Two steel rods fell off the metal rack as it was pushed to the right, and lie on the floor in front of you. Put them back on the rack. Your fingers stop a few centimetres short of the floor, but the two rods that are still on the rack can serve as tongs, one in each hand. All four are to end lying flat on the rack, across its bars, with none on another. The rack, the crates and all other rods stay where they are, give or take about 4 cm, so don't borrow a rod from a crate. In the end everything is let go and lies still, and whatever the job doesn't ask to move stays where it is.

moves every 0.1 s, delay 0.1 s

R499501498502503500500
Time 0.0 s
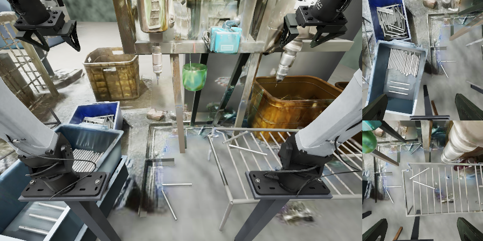C538 R585531383501587549600498502092 L408535382501589545600498502093

R499502496503505500500
R498513497504513502492
R498522499505520504492
R499537500504528507489
R501547501503534509493
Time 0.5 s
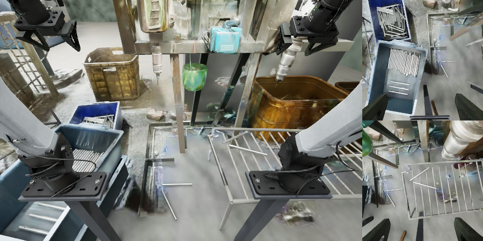C538 R584538383504586551600500491083 L408535382501589545600498502093

R502552501502538511489
R503553501503541512492
R504557503502542512489
R504561504501543512492
R505563505500544512489
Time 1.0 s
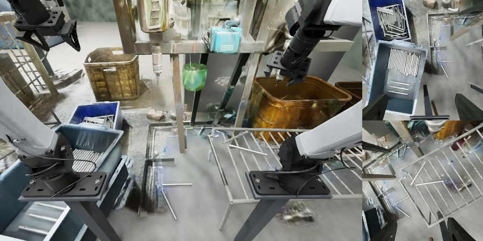C538 R583564385515587546586512451066 L408535382501589545600498502093

R505566506500544513493
R504569506500544513489
R503571507500544512492
R503573507498543512489
R504573507497541512493
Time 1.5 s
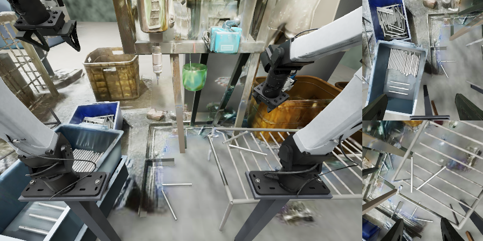C538 R583594388521592534548520415048 L408535382501589545600498502093

R504572508496539511489
R504572509495537511492
R504573511494534511493
R504570517495533512500
R504561526496530511500
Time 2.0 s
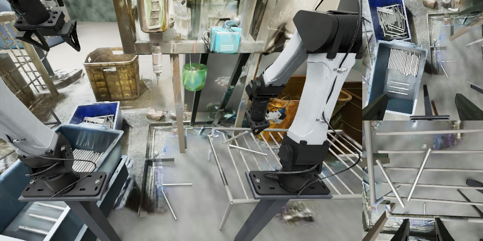C538 R583628389520597511505510401034 L408535382501589545600498502093

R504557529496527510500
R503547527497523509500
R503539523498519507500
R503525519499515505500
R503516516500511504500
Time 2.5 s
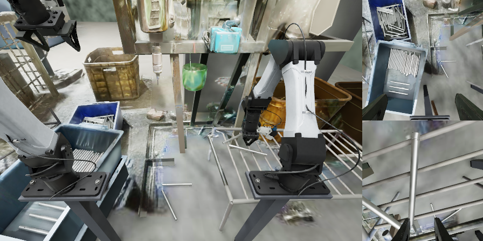C538 R584651395511599497476499403033 L408535382501589545600498502093

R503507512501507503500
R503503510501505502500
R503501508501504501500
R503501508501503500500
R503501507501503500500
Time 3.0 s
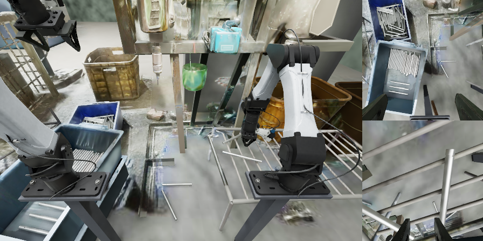C538 R584653396508600495471498404033 L408535382501589545600498502093

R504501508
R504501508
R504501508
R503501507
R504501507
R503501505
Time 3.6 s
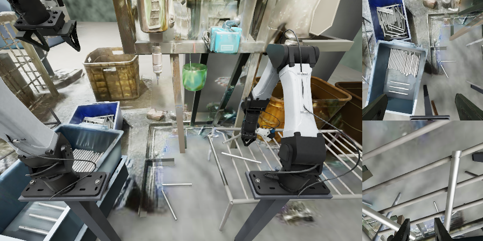C538 R584653397508600495470498405033 L408535382501589545600498502093

R503501505
R503501505
R503501505
R503500505
R503500504
R503501504
R503500504
R503500504
R503500504
R503500504
R499494505504501500500
R495488506506500500500
R487490492505499500505
R480492481504499500505
R479494480503498500505
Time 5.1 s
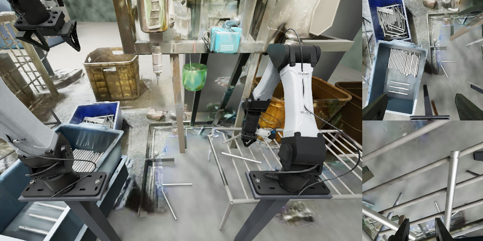C538 R583653395509600497468500405036 L408535382501589545600498502093

R480495483502498500500
R487507485501499500500
R490519485499500500500
R492525486
R493530483496499500500
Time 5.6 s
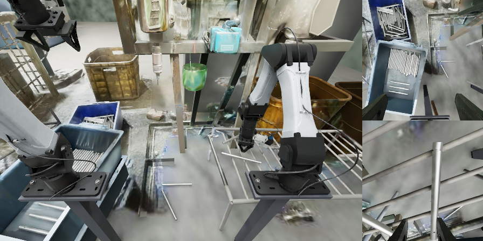C538 R579657389509600497469500405039 L408535382501589545600498502093

R494523489
R495518496
R495512501
R495509504
R495506505502498500486
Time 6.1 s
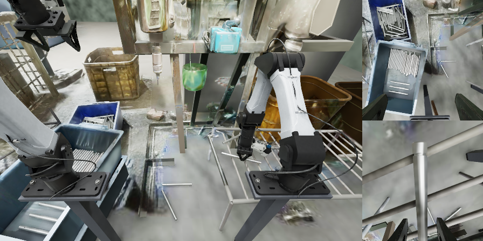C538 R578666384509599493469496405039 L408535382501589545600498502093

R495505505502498500486
R495504504502498500477
R495503504502498500483
R495501504502499500482
R495501504502499500486
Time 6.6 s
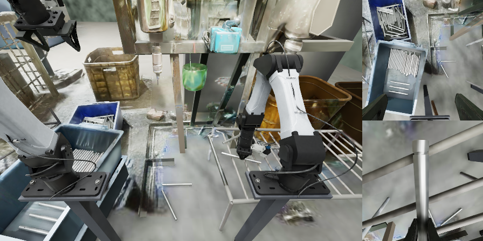C538 R578667384509599494469497405014 L408535382501589545600498502093

R495501504502499500487
R496501504502499500487
R495501503
R495501504
R495501504
R496492510504498500490
R496482517507498500490
R497478512507494500490
R498473507506490500490
R501475497505481500490
R503479489504474500490
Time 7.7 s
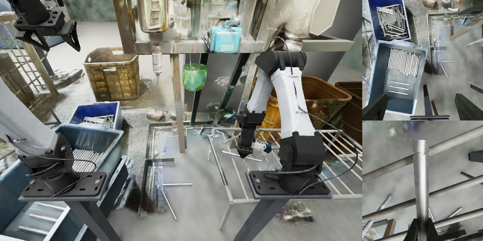C538 R578664384509600496472499404013 L408535382501589545600498502093

R505485480503465499490
R508489477502460499490
R509497471500459499490
R507504467498460499490
R505507473498467499490
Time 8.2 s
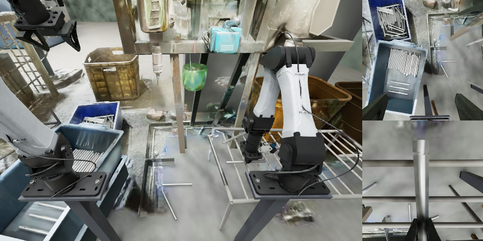C538 R581662374509600501511500401013 L408535382501589545600498502093

R504510477497473500490
R502509482497482500490
R501507489498489500490
R500505494499493500490 L505500496502502500500
R500505496500496500490 L510500493504505501500
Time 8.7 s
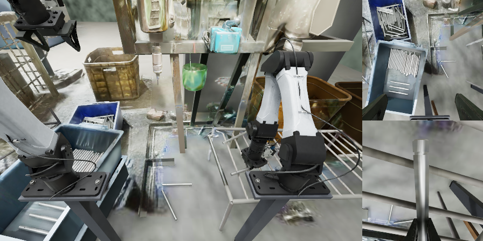C538 R582666367508600501535498406013 L408535381501589545600498502093

R500504499501497500490 L523511490506512501494
R500504500 L536519488507520501494
R500504500501498500508 L550533484505528500492
R499503499 L558542484504533500494
R499502499500498500514 L562546483503535500492
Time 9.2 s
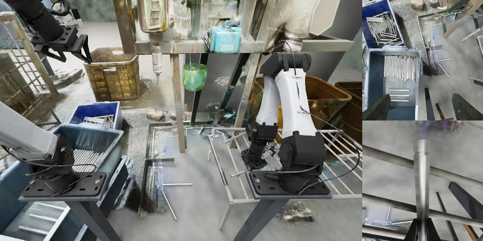C538 R582667367508600501536498407014 L420545378509587549598500482084

R499502499500498500514 L563547483503536500494
R500496507503498500513 L562547483502535500492
R501490515506498500506 L562548483501534500494
R501482515506498500500 L562549483500533500492
R501475514505498500500 L562551482500532501494
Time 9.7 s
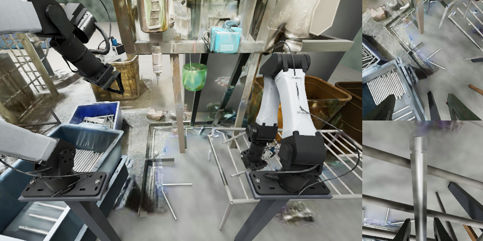C538 R582667367508600501536498407032 L446566373531586541579502438071

R500468510504498500500 L562552482500529502492
R500466504503498500500 L561552481500527502494
R497469505504498498500 L559550482501524502492
R494472508505497496500 L557549482503521502494
R488476523508497490500 L557549482504518501492
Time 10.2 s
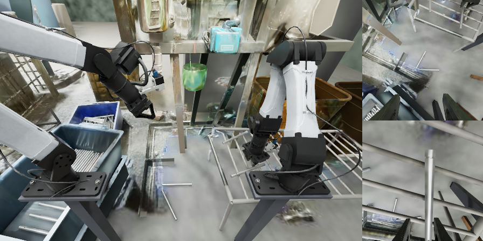C538 R582657370509599505537501407032 L474587368545584529548504413058

R481477531510497484500 L556549483504515501494
R478485539512498476500 L555550484504510500492
R480489547515499471500 L554550485504507499494
R481490552518500468500 L553551486504504497492
R484491548517500467500 L553551488504502496494
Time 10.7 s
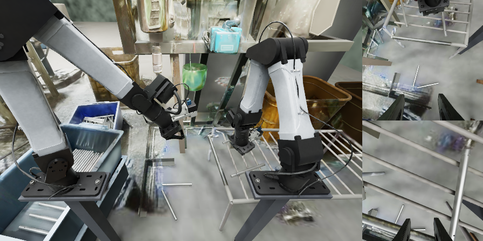C538 R571653383529594517546502411032 L502607363555579525528511405045

R486491550518500467500 L556548491504499494492
R485491555520499467500 L562543496504497491494
R487496550518499470500 L566540501503495488494
R490499543516499473500 L565542502501493487500
R494500532513500478500 L563545502499493487500
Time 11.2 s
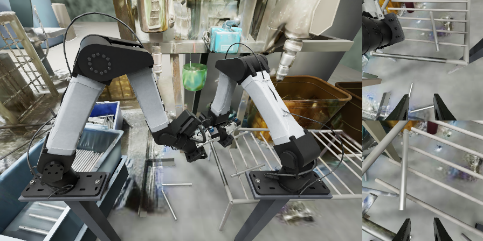C538 R562655402559574533550498414032 L526629358565571528526513404034

R495500526511500482500 L562546501498492487500
R496498518509499487500 L559543502497493487500
R496497513508499490500 L557539503496493488500
R498495507506499493500 L548529503496494490500
R498495504504499494500 L541519503496495491500
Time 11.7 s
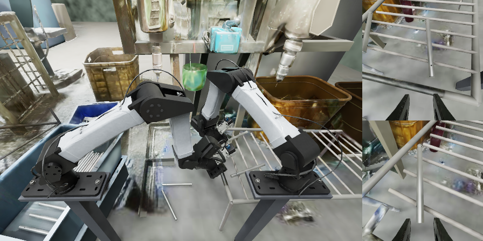C538 R561658410570560538550498413032 L549650359572562530534506406034

R498495502503498496500 L529510502497496493500
R497495502503498496500 L521506501498497495500
R497496501502498496500 L512504500499498497500
R497496501502498496500 L508503499
R496496502503498497500 L506501499
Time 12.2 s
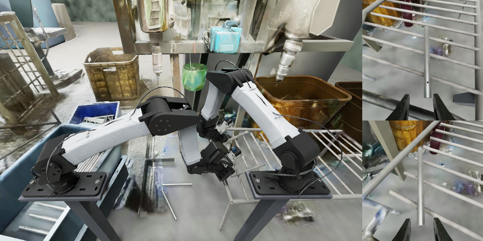C538 R561657411571559539549498413032 L557655360576558531537500407034

R496496502503498497500 L506500499
R496496501502498497500 L506500499
R497496501502498497500 L506500499
R496496501502498497500 L506500499
R497497501502498497500 L506500499
R496496501502498497500 L506500499
R497496501502498497500 L505500499
R497497501502498497500 L503500499
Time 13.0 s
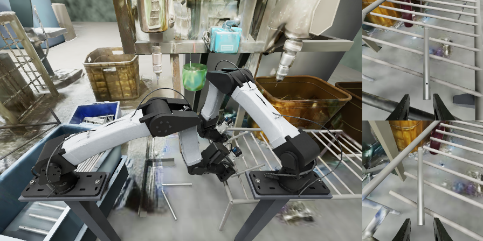C538 R561657411571558539549498413032 L558655359576557531538500407034

R496496501502498497500
R497496501502498497500
R496496501502498497500
R501502504502498497500 L506506502
R505508507502498497500 L511512502500501500500
R510515509501498497500 L515518503
R515518510500498496500 L517522503500502501500
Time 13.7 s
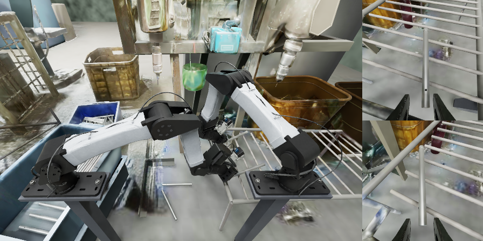C538 R561659412570558540550499413032 L562657360576557531538500407034

R517516511500499496500 L516519503
R515513509500498496500 L515514502
R509508508500498496500 L511509501500503499500
R506505506499498496500 L508506500
R504503505500498496500 L504507499
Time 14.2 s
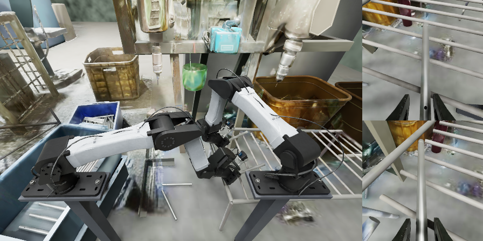C538 R566667414571558540550499414032 L567664362576557531538500407034

R503504504501499497500 L502507498
R503506502 L501507498
R503508501 L500507498
R502510499499499499483 L500508498500502501482
R502512498498499500483 L499510497500502501482
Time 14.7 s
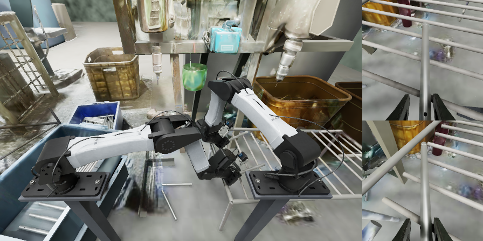C538 R566667416572555542551500414028 L568666362577556531538500407029

R503513495497499500476 L497511497500502502476
R503515494497499500484 L495513497499502502483
R499505501499499501486 L504493499500502499487
R496495508501499502486 L513473503501502496486
R495487509502499503486 L512466502501502496486
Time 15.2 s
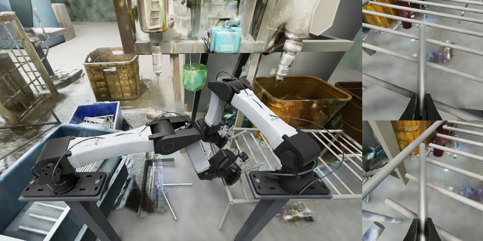C538 R566667417572555543551500414014 L570666363577555531538500407014

R495479509502499503490 L511459502502502496490
R495468508502499503490 L505450499502502496490
R494457507502499502490 L500441497502502495490
R490449508502498501490 L491436496502502494490
R488443510503497500490 L487433496502501493490
R477441510502492501490 L476435497501499493490
